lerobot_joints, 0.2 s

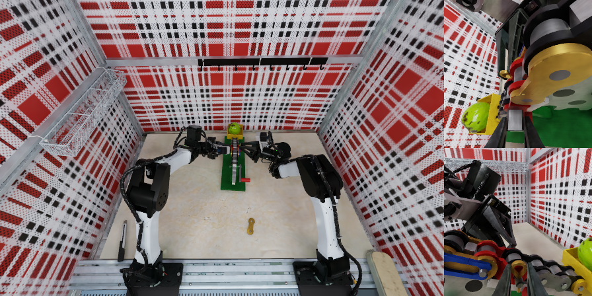R joints 13 137 75 77 -59 15, 491 -43 168, 30 94 14, 95 -29 -5, 16. L joints -15 122 86 3 51 76, 490 33 160, 30 -89 -35, -70 4 -71, 17. Camera -50 52 806, 64 0 -77, -1 -100 -1
{"right_j1.pos": 13.4, "right_j2.pos": 137.1, "right_j3.pos": 75.0, "right_j4.pos": 76.6, "right_j5.pos": -58.5, "right_j6.pos": 14.9, "right_grip.pos": 17, "left_j1.pos": -15.3, "left_j2.pos": 121.7, "left_j3.pos": 85.8, "left_j4.pos": 3.2, "left_j5.pos": 50.8, "left_j6.pos": 76.3, "left_grip.pos": 19}

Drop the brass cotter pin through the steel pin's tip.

{"right_j1.pos": 13.4, "right_j2.pos": 135.9, "right_j3.pos": 75.1, "right_j4.pos": 77.3, "right_j5.pos": -58.5, "right_j6.pos": 15.0, "right_grip.pos": 0, "left_j1.pos": -15.3, "left_j2.pos": 121.7, "left_j3.pos": 85.8, "left_j4.pos": 3.2, "left_j5.pos": 50.8, "left_j6.pos": 76.3, "left_grip.pos": 3}
